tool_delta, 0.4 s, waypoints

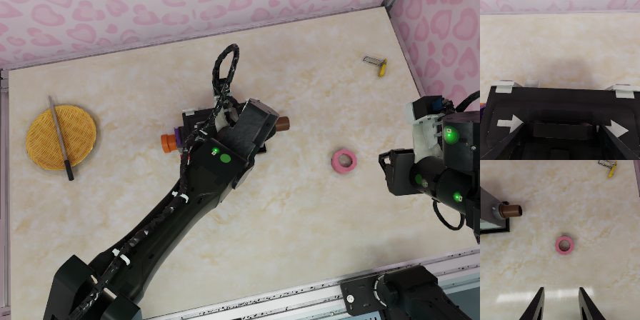R 276 528 154, -11 85 51, 99 6 10, 34. L -30 630 267, -15 72 68, 98 0 22, 70. Camera 767, 0 96 28, 100 0 0

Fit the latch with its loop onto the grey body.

R500500500501499500501 L498499453500500500499
